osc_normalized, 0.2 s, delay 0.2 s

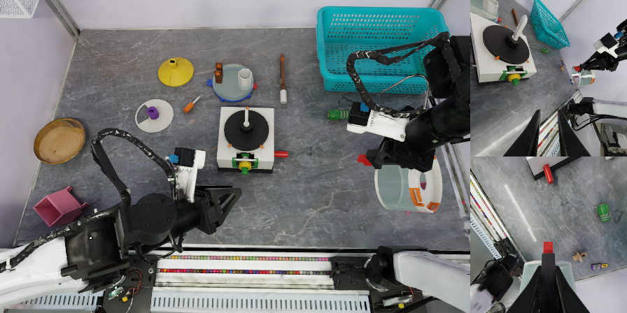R 213 -271 195, 3 19 -98, 91 -41 -5, 18. L 142 25 175, 50 -76 -41, -35 -61 71, 26. Camera 5 -2 693, 38 3 -92, 1 -100 -3

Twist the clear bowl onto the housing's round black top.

[-0.011, 0.143, 0.029, 0.216, 0.006, -0.036, 1.00, -0.078, -0.115, -0.032, -0.195, 0.106, -0.012, 0.46]
